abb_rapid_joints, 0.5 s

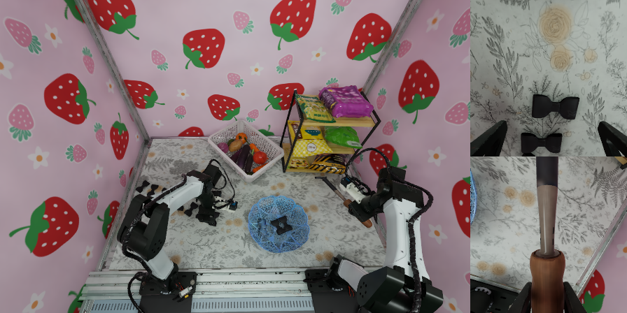R joints -27 63 62 -74 -7 -54, 197 -381 179, 30 -1 -95, 44 -89 15, 30. L joints -27 96 63 -55 10 73, 250 143 57, -5 -17 -98, -98 18 2, 91. Camera -123 58 885, 63 -1 -77, -2 -100 0
T_ROB_R: MoveAbsJ [-27.3,62.6,62.2,-74.1,-7.3,-53.8], vmax, fine, tool0;
T_ROB_R: g_MoveTo 29.6;
T_ROB_L: MoveAbsJ [-26.8,96.4,63.3,-55.0,9.6,73.3], vmax, fine, tool0;
T_ROB_L: g_MoveTo 90.6;

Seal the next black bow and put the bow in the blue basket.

T_ROB_R: g_MoveTo 11.6;
T_ROB_L: MoveAbsJ [-24.8,94.8,61.0,-54.0,11.5,80.2], vmax, fine, tool0;
T_ROB_L: g_MoveTo 90.9;
